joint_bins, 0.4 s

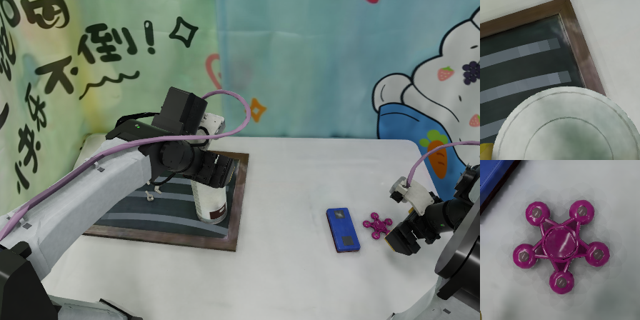R joints -35 95 57 -47 -27 -80, 283 -335 59, 32 33 -89, 72 -69 0, 94. L joints -22 76 64 -43 -1 -1, 323 106 189, 54 -20 -81, -35 -94 0, 78. Camera -118 -2 726, 65 5 -76, 7 -100 -1

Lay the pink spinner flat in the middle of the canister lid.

128 128 128 128 128 128 255 128 123 129 141 129 127 180
